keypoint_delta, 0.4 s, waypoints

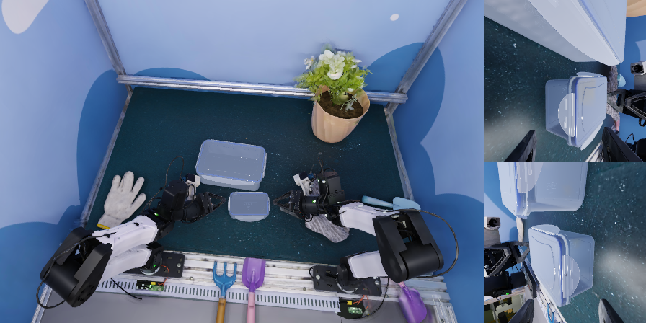R 145 917 395, -83 51 22, 52 86 -2, 51. L -65 917 397, 76 52 40, 56 -83 1, 53. Camera 987, 2 85 52, 100 -2 0

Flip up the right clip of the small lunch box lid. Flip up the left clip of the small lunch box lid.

R482512522499494503503502505 L513497507500481513502492516
